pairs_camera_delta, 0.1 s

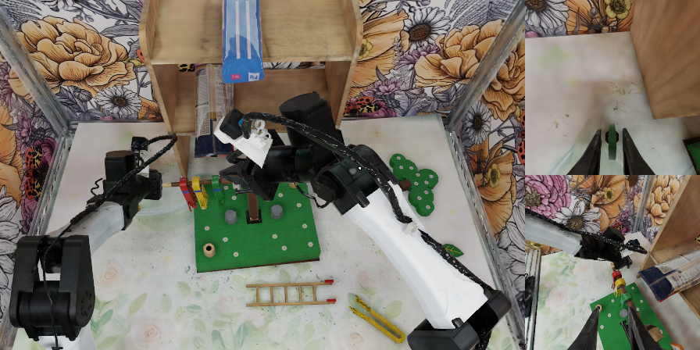R -56 -14 681, -83 2 56, 32 -80 50, 30. L -287 0 1017, 7 -28 96, 100 8 -5, 21. Camera 926, 1 -53 -85

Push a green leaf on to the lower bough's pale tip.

R: position x=+0 y=+0 z=+0 grip=-1 | L: position x=+1 y=+1 z=+1 grip=-6
